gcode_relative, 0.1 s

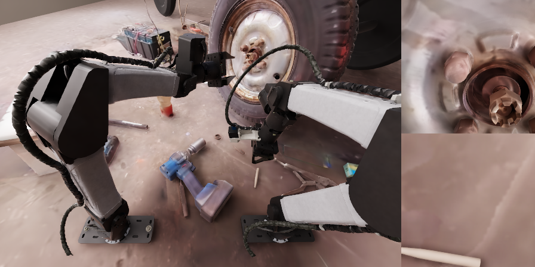R 210 -193 103, 2 13 -99, 98 -19 -1, 67. L 431 -114 295, 59 -79 -15, 41 14 90, 57. Camera -104 1 551, 67 -2 -75, -1 -100 2

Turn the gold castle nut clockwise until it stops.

T1 G91 G1 X0.0 Y0.0 Z0.0 A0.0 B0.0 C0.0 S68.2
T2 G91 G1 X0.0 Y0.0 Z0.0 A-0.1 B0.0 C0.1 S56.3
